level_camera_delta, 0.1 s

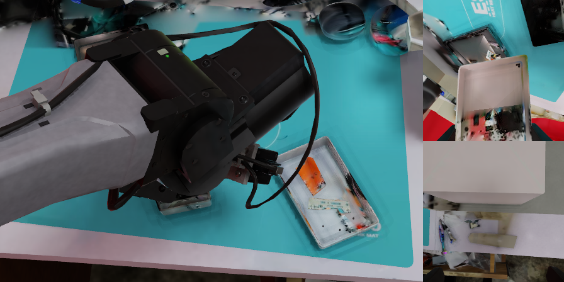R 365 387 257, 1 89 46, 100 2 -6, 92. L -139 574 320, -41 73 54, -33 43 -84, 60. Camera 703, -10 88 46, 99 11 0

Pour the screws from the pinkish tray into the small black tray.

R500500500 L504503495504505507489
